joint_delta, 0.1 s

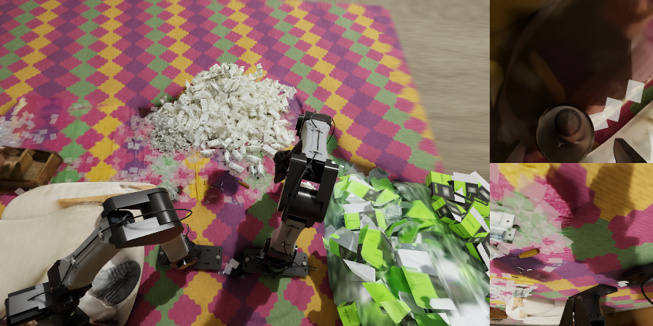R joints -12 96 72 -84 -19 43, 231 -125 113, -22 39 -89, -85 -53 -2, 3. L joints 122 87 48 -22 -16 -24, -227 407 71, -49 26 -83, 49 87 -1, 75. Camera -179 -30 907, 51 1 -86, 7 -100 2

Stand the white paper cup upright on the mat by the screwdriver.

R500500500500500500497 L492520495516460441499
